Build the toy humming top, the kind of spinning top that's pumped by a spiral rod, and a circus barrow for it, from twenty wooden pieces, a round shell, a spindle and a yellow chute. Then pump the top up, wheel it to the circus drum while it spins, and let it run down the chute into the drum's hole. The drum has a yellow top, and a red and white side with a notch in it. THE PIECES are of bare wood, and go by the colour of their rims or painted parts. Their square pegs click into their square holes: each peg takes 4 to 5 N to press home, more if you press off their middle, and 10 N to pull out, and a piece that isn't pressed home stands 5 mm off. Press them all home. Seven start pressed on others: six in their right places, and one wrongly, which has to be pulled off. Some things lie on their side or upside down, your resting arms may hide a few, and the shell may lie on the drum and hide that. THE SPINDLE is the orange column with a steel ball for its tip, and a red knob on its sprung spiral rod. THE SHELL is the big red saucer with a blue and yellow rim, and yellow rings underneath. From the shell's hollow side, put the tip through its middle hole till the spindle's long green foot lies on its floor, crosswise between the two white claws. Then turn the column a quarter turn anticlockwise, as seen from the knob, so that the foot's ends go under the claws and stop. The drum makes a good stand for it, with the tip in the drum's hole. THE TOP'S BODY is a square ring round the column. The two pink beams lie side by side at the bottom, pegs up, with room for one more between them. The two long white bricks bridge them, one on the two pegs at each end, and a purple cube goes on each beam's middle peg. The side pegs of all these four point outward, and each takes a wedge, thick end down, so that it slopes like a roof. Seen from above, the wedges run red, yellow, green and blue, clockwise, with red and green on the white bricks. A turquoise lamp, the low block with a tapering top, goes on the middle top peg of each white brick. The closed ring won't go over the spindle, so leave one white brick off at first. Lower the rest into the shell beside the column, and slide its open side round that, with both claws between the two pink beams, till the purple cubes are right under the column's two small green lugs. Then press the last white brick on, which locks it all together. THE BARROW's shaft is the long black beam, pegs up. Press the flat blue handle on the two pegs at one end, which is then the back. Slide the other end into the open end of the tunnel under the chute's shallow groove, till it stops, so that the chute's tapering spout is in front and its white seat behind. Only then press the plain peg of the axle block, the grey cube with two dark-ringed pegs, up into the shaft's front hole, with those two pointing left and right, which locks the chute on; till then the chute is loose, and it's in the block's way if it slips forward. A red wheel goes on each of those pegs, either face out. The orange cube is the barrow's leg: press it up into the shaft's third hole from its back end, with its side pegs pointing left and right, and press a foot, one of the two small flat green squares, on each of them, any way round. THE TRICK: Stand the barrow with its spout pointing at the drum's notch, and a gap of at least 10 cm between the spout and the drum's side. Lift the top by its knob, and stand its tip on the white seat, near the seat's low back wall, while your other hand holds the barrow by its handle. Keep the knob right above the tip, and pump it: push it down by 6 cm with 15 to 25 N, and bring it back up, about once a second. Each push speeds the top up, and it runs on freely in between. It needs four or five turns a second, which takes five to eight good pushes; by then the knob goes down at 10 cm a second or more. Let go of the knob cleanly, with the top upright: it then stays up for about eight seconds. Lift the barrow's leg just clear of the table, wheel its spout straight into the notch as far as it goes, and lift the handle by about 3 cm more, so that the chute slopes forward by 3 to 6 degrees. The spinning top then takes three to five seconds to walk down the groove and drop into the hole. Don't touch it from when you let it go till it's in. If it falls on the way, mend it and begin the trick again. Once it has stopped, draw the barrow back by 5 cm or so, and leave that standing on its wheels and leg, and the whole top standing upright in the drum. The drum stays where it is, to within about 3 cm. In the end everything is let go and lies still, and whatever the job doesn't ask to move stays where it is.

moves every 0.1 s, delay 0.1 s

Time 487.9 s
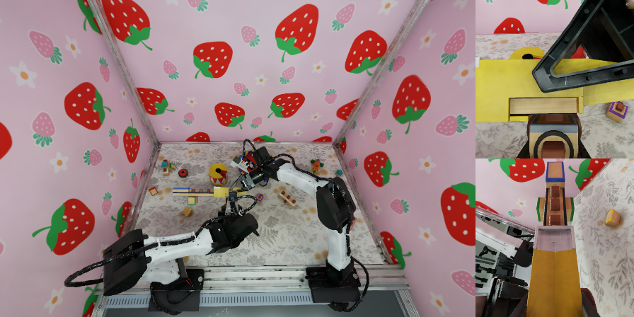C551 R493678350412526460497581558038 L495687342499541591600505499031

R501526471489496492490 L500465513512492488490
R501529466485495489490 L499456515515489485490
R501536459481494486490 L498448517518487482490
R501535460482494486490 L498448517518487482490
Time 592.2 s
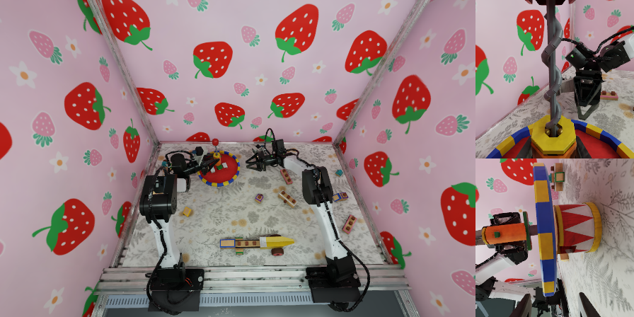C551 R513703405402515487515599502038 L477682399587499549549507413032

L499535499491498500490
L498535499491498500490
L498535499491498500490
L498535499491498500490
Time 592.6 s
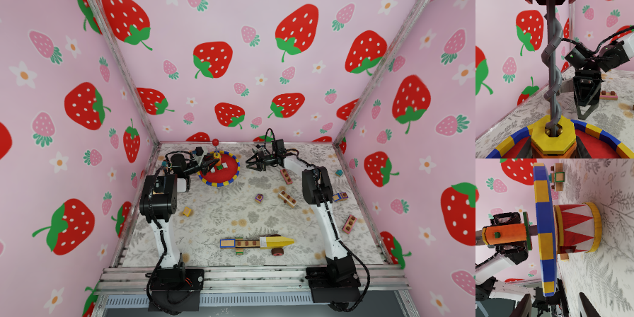C551 R513703405402515487515599502038 L477683399588498548548507413032

L498533499491497500490
L498520500495498500490
L500503499
L500502499
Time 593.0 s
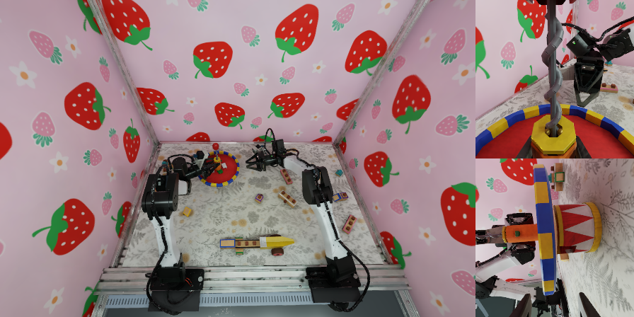C551 R513703405402515487515599502038 L477690399587502550550501413032

L500502499
L500502499
L500502499
L500502499
L500502499
L500502499
L500502499
L500502499
L500502499
R494499499 L500502499
R488499498 L500502499
R482498496501499500500 L500502499
R480497496
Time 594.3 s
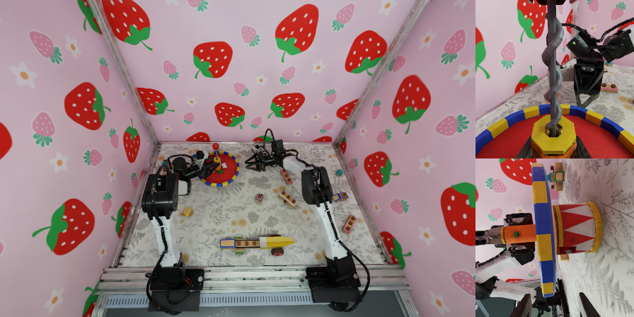C551 R510704404402515486515599502038 L477690399587502550550502413032

R484496498503500500500
R488498501
R492499503 L500502500
R493499503
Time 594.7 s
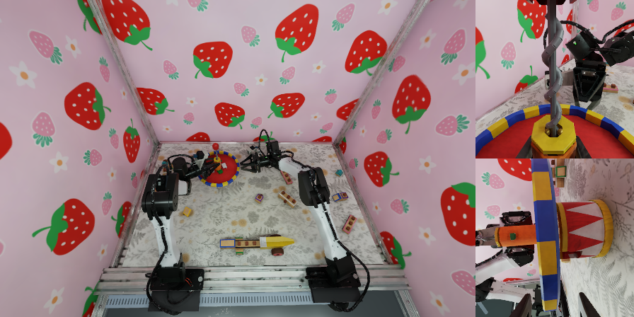C551 R505703402402515485515599503038 L477690399587501550550502413032

R495500503
R493501501
R492501501
R491502501
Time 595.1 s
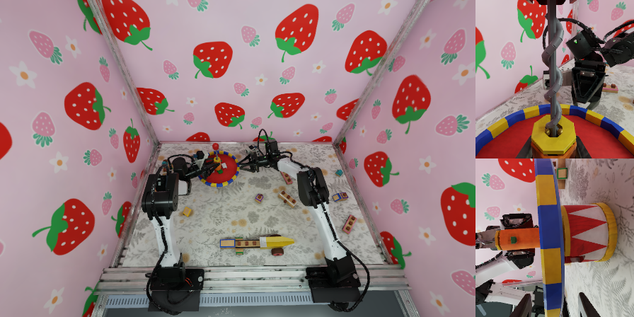C551 R503703402402515486515599504038 L477690399587501550550502413032

R493503501
R496503502
R499504503
R501504503
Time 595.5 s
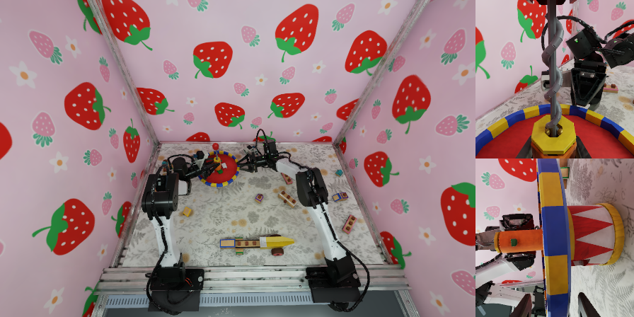C551 R501702402402515485515599504038 L477690399587502550550501413032

R501505503
R501504503
R501505503
R501505502
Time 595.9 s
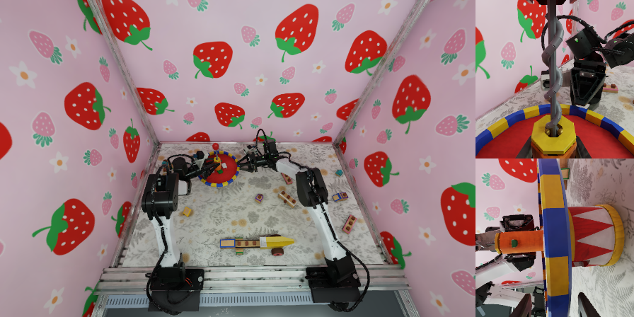C551 R501702402402515486515599505038 L477690399587502550550501413032

R501504502
R501505501
R501505501
R500504500
R499504500
R500504500
R500504500
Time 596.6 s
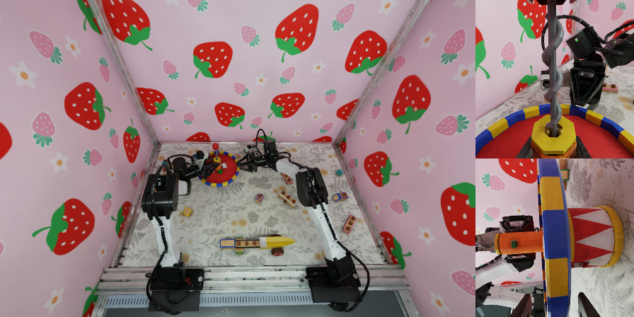C551 R501703402402515486515599505038 L477690399587502550550501413032

hold
hold
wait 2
R500499500500500501495
R500499500500500501495
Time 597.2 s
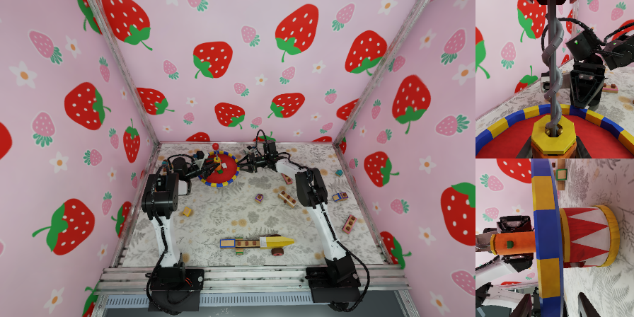C551 R501703402402515486515599504036 L477690399587502550550501413032

R500499500500500500493
R500501499499500500493
R500502499499499500493
R501501499499500500493
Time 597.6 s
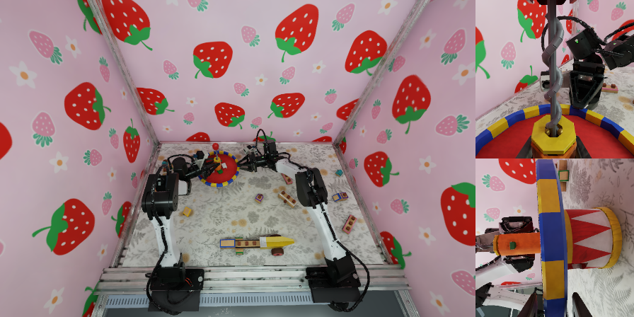C551 R501703402402515487514599505026 L477690399587502550550501413032

R501501499499500500493
R500501499499499500493
R500500499500499500493
R500500499499500500493
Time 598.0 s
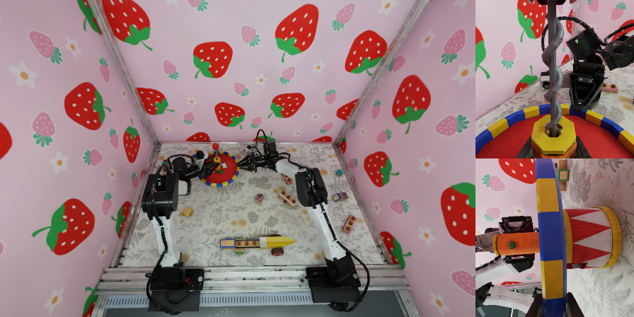C551 R501703402402515486514599505018 L477690399587502550550501413032

R500501499499500499493
R500501499499500499495
R500501499500500500495
R501501499500500500506
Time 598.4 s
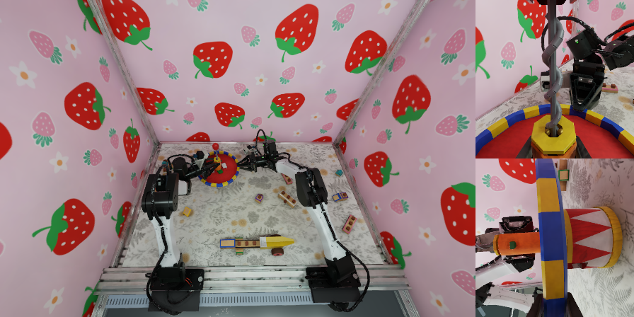C551 R501703402402515486514599504018 L477690399587502550550501413032

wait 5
L500502500499496500490
L501503500499492499490
L501503501499485499490
L500503501498480499490
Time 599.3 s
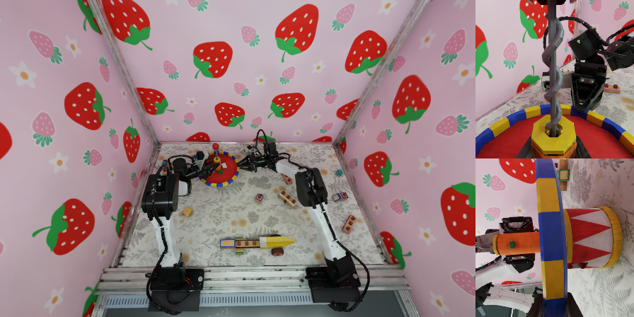C551 R501703402402514486514599505018 L477690399584501555555502416032

L500504502498476499490
L499504503497475499490
L499504503497474499490
L497505503497474498490
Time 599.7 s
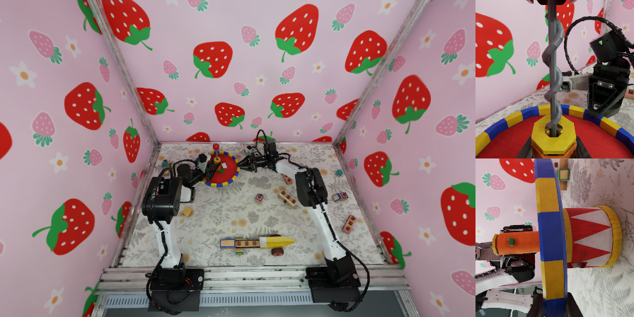C551 R501703402402514486514599505018 L477690399568501573573503432032

L496505503497473498490
L496505503498473498490
L496505503497473498490
L496505503497473498490
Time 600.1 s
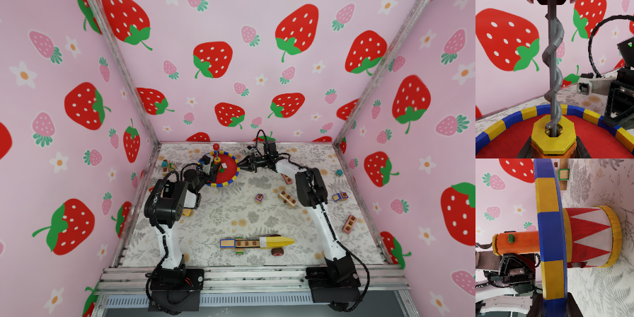C551 R501703402402514486514599505018 L477690399552501586586503448032

L496505502497472498490
L496505502497472498490
L495505502498472498490
L495505502498472499490
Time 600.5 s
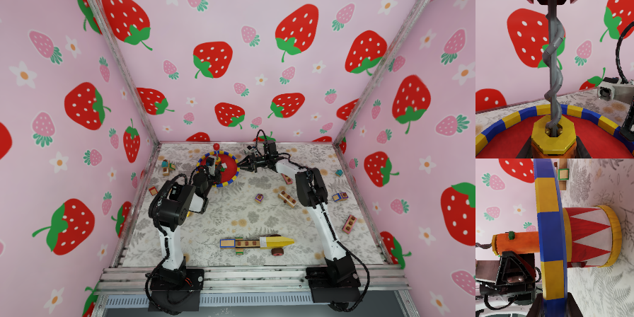C551 R501703402402514486514599505018 L477690399526501597597503474032

L495505502498472499490
L496505502498472499490
L496505502498471499490
L495505501499471499490
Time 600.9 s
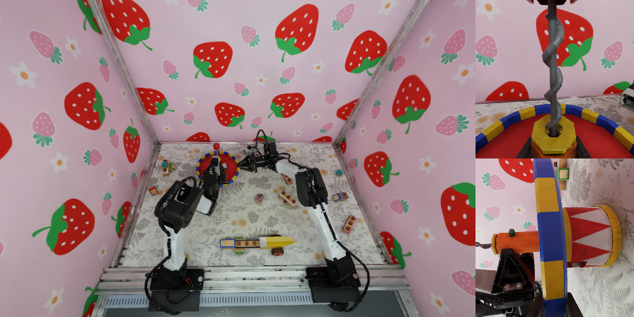C551 R501703402402514486514599505018 L477690400501501600600503499032

L495504501499471499490
L496504501499472499490
L496504501499473499490
L496504500499474499490
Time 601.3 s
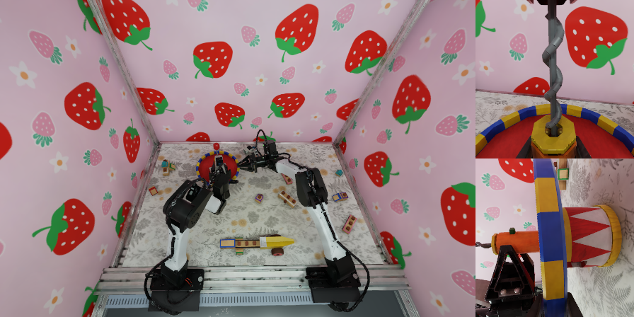C551 R501703402402515486514599504018 L476690400475501597597503525032

L496504500499478499490
L498503499499482499490
L499503499500488499490
L499503500500492499490
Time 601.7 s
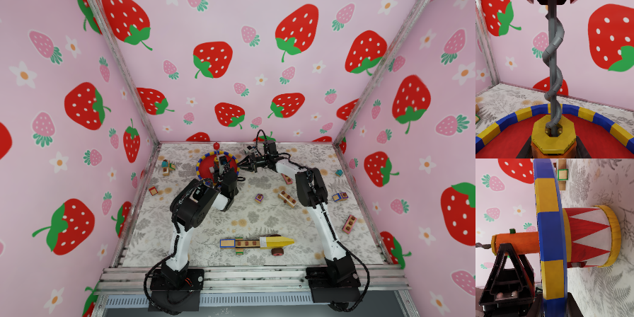C551 R501703402402515487515599504018 L476690400459502591591504540032

L499503500500494499490
L499503500500495499490
L499503500500495499490
L499503500501495499490
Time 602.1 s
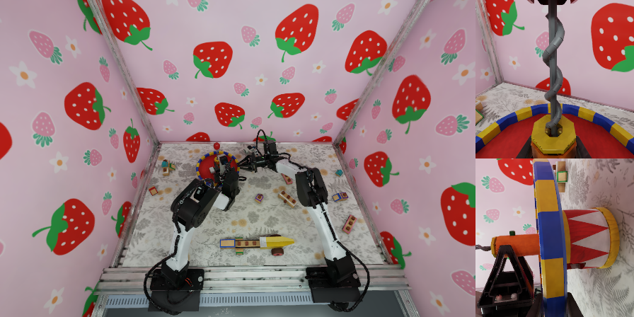C551 R501703403402515487515599504018 L476690400458502591591504542032

L499503500501495499490
L499503500501495499490
L499503500500496499490
L499503500500496499490
L499503500500496499490
L499503500500496499490
L499503500501496499490
R500499499500499500490 L500499501501498500490
L501495501501500500490
L501495501501500500540
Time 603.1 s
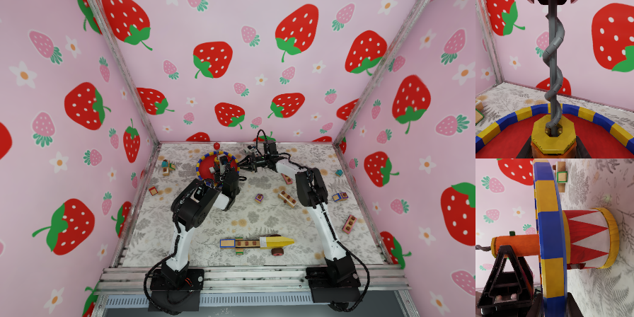C551 R501703403402515487515599504018 L476690400458502591591504542032

L501495500501500500540
L501494501501500499533
L503485502506500496500
L504479503509500495500
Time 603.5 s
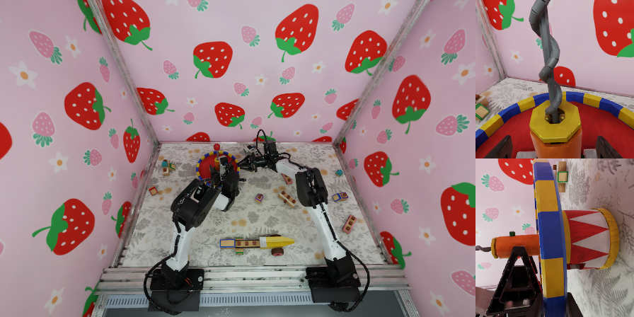C551 R501703403402515487515599506018 L475695399458506590590511542070

L504479503509500495500
L504479503508500495500
L504480503508500495500
L504480503508500495500
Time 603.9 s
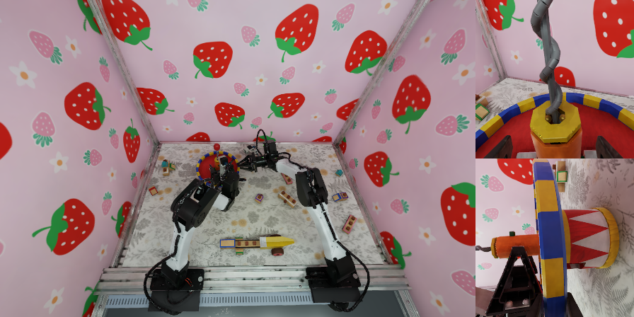C551 R501703403402516487515599505018 L475694399458506590590510542070

L507479495507500495500
L509479487506500496500
L510479479504500498500
L512477473503500498500
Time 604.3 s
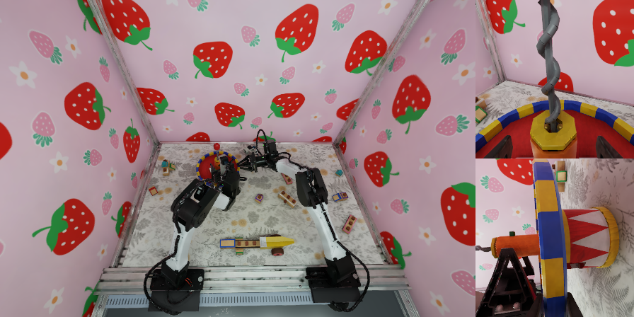C551 R501703403402516487515599504018 L478690398458503591591506542070

L510477470
L508478469
R500500499500499501533 L506484472
R500500499500499501533 L504490475
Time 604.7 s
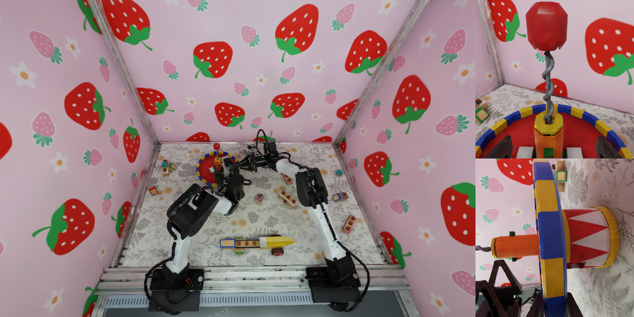C551 R501703402402515486515599503027 L482682390459500591591501541070

R499500501502500501522 L500498483497499502500
R499500504504501500500 L497502489497499502500
R508499506504501500500 L496504493497499502500
R515498507504501500500 L497504494497499502500
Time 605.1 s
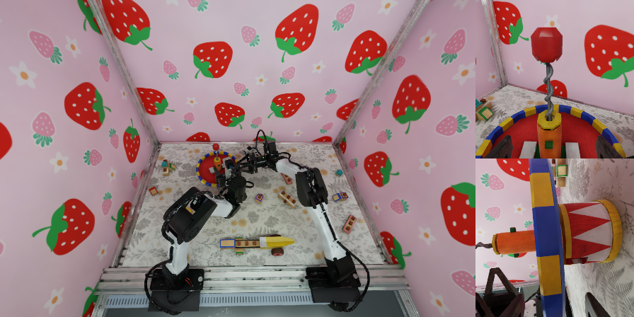C551 R501703401402515484515599501049 L483680387458500591591501542070

R515497506504501500500 L497504494497500502500
R517495507504501501500 L498503494497500502500
R516493506504501501500 L499502495
R514491504504500501500 L500500497
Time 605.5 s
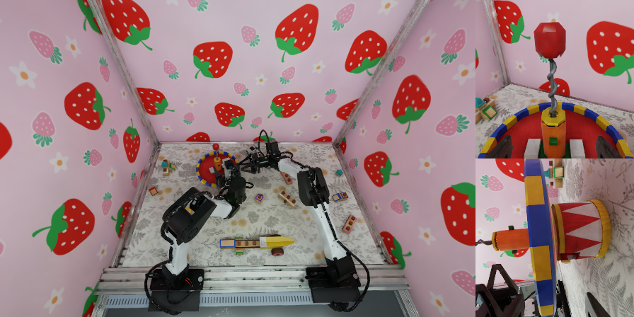C551 R506704402402515485515599501049 L482681386457501590590504542070

R512491503504500501500 L501501498
R510489503504500501500
R510488503504500501500
R510486503505500501500
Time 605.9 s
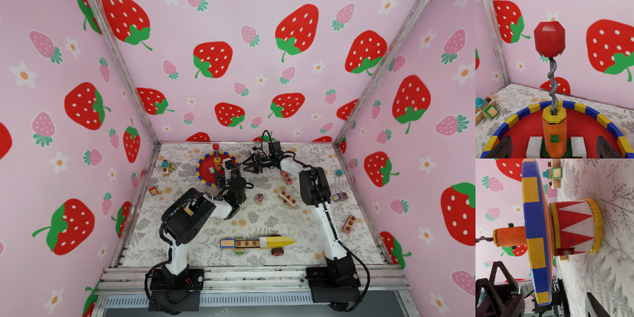C551 R509705403402515485515599500049 L482681386458502591591505542070

R510485504505500501500
R508484504505500501500
R505483504506500501500
R502483504506500501500
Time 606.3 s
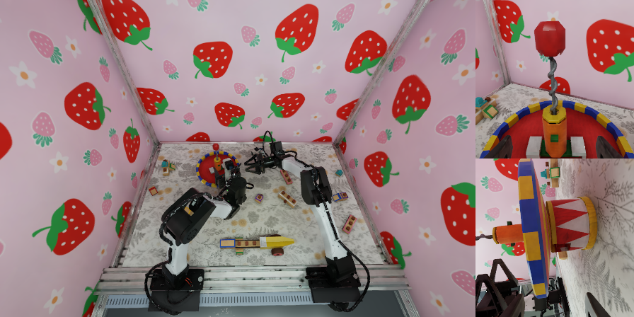C551 R511706403402516485516599499049 L482681386458502591591504542070

R501483503506500502500
R501483504506500502500
R501483504506500502500
R501483504505500502500
